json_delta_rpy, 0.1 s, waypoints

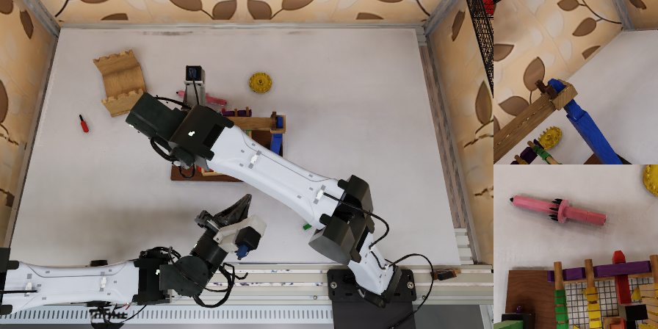R 334 81 218, 67 1 -75, -1 -100 -2, 10. L 154 -16 228, 83 -56 -6, -51 -70 -50, 0. Camera 7 -18 856, 33 0 -94, 0 -100 0

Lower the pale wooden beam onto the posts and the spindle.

{"right": {"position": {"x": 0.0, "y": 4.0, "z": -30.0}, "rotation": {"roll": -0.2, "pitch": 2.8, "yaw": -0.8}, "grip": 0.00}, "left": {"position": {"x": 0.0, "y": 0.2, "z": -0.8}, "rotation": {"roll": -0.2, "pitch": 0.7, "yaw": 0.1}}}
